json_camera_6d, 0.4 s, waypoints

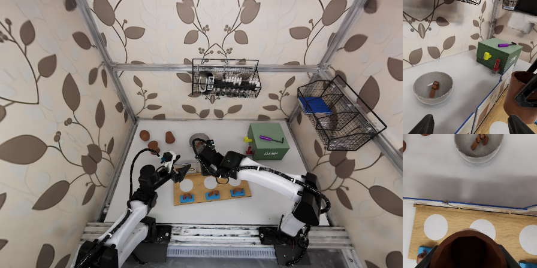R 35 150 785, -20 13 97, 97 -9 21, 56. L -86 132 784, 72 -47 52, 70 48 -53, 74. Camera 898, -1 -63 -77
{"right": {"position": [0.035, 0.150, 0.785], "rotation": [-0.116, -0.988, 0.104, 0.973, -0.092, 0.211], "gripper": 0.056}, "left": {"position": [-0.086, 0.132, 0.784], "rotation": [-0.001, -0.746, -0.666, 0.699, 0.476, -0.534], "gripper": 0.074}}

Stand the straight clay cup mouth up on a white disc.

{"right": {"position": [0.046, 0.203, 0.845], "rotation": [-0.104, -0.994, -0.029, 0.988, -0.107, 0.107], "gripper": 0.049}, "left": {"position": [-0.086, 0.132, 0.784], "rotation": [-0.001, -0.746, -0.666, 0.699, 0.476, -0.534], "gripper": 0.075}}
